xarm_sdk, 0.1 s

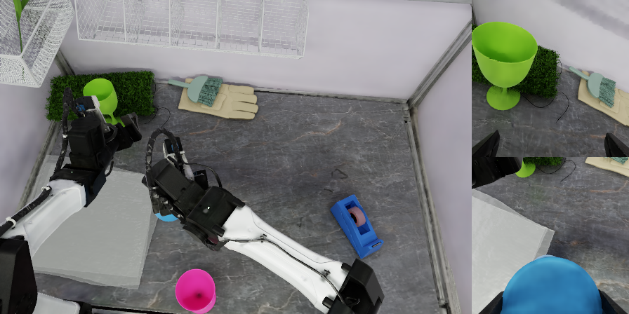R 302 116 213, 55 39 -73, 41 -90 -17, 75. L 475 298 174, 90 4 -44, 21 -92 33, 91. Camera 14 -29 913, 47 2 -88, 8 -100 2
right.set_servo_cartesian([301.7, 116.1, 213.5, -167.2, -41.1, 16.0])
right.set_gripper_position(700)
left.set_servo_cartesian([474.7, 297.9, 174.0, 143.0, -56.3, 44.8])
left.set_gripper_position(850)

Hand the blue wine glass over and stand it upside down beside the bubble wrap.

right.set_servo_cartesian([299.1, 108.8, 193.0, -179.3, -38.6, 23.4])
right.set_gripper_position(600)
left.set_servo_cartesian([488.7, 325.9, 167.9, 158.5, -62.5, 35.8])
